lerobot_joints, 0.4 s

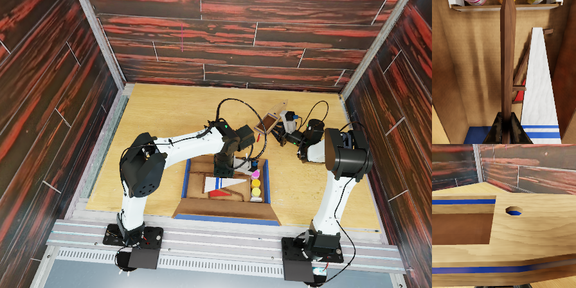R joints -2 122 51 56 -55 -12, 467 -183 95, 57 80 -16, 81 -58 -1, 20. L joints -53 112 91 -67 0 37, 226 7 98, 0 -2 -100, -100 0 0, 8. Camera -159 16 883, 55 3 -84, 7 -100 1
{"right_j1.pos": -2.4, "right_j2.pos": 122.3, "right_j3.pos": 51.5, "right_j4.pos": 56.0, "right_j5.pos": -55.5, "right_j6.pos": -11.8, "right_grip.pos": 22, "left_j1.pos": -52.8, "left_j2.pos": 111.9, "left_j3.pos": 90.6, "left_j4.pos": -67.3, "left_j5.pos": 0.3, "left_j6.pos": 37.4, "left_grip.pos": 9}

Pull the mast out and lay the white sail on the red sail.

{"right_j1.pos": -2.4, "right_j2.pos": 122.3, "right_j3.pos": 51.5, "right_j4.pos": 56.0, "right_j5.pos": -55.5, "right_j6.pos": -11.8, "right_grip.pos": 7, "left_j1.pos": -53.6, "left_j2.pos": 112.5, "left_j3.pos": 91.7, "left_j4.pos": -69.7, "left_j5.pos": -0.5, "left_j6.pos": 36.5, "left_grip.pos": 0}
